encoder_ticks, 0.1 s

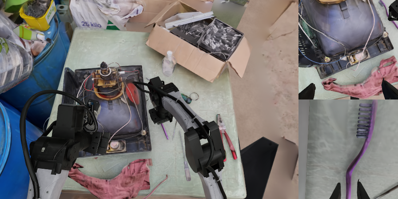R joints 26 136 112 -66 0 1, 409 -30 23, -1 0 -100, 43 -90 0, 20. L joints -4 66 74 -70 4 9, 259 203 248, 46 -9 -88, -23 -97 -2, 91. Camera 33 20 931, 47 1 -88, 4 -100 1
2342,3598,3321,1292,2053,2057,20,2004,2802,2886,1251,2091,2154,91

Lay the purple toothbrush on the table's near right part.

2341,3595,3298,1300,2051,2067,21,2004,2802,2886,1251,2091,2154,91
